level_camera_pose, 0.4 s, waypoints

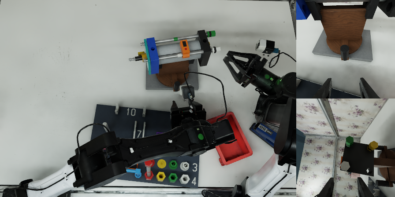R 247 808 423, -81 -7 58, -3 100 8, 35. L 115 915 318, -12 54 84, 99 0 15, 42. Camera 990, 1 94 34, 100 -1 0
R562702356419493558497600508035 L529729330488554584599500515042

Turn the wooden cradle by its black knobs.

R562702356419493558498600508036 L528729335484540590598500517043
